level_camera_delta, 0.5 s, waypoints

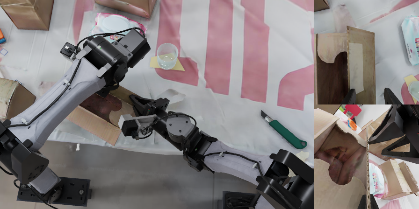R -52 807 265, -74 17 65, 31 -77 55, 4. L -142 775 320, -30 90 30, 50 -12 86, 40. Camera 978, 2 96 30, 100 -2 0

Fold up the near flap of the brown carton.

R505506499501501498496 L496499491495499504499
